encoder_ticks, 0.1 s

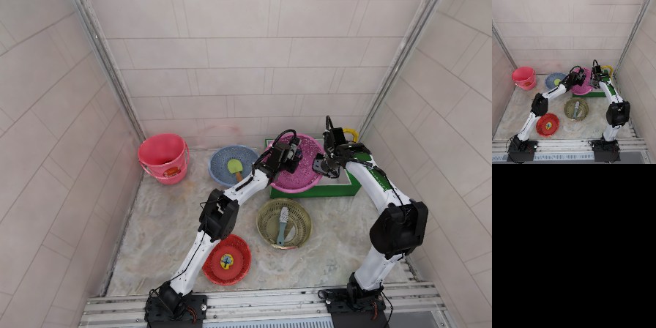R joints 8 101 96 -58 0 30, 427 -244 202, 44 5 -90, 34 92 21, 12. L joints -41 144 128 -8 2 -1, 530 -168 174, 66 -63 -40, 68 73 -2, 26. Camera -126 82 909, 65 -3 -76, -4 -100 1
2137,3203,3146,1383,2050,2395,12,1587,3683,3504,1962,2068,2041,26

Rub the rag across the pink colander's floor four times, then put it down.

2141,3195,3161,1413,2034,2395,0,1591,3679,3486,1967,2059,2046,0
